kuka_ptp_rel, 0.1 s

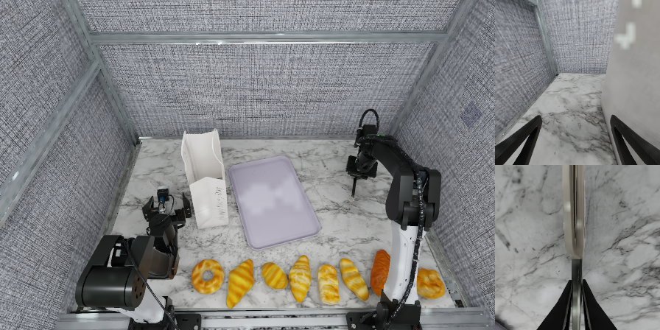R joints -4 134 111 -55 4 16, 502 -351 45, 21 -9 -97, -34 -94 1, 14. L joints -1 88 9 71 -13 3, 356 333 134, 97 20 -14, 19 -98 -8, 93. Camera -111 75 880, 63 0 -78, -1 -100 0

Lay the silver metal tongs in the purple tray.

R: PTP_REL {A1 3.52, A2 -1.71, A3 -2.65, A4 0.98, A5 0.14, A6 0.51}
R: GRIP(9.0)
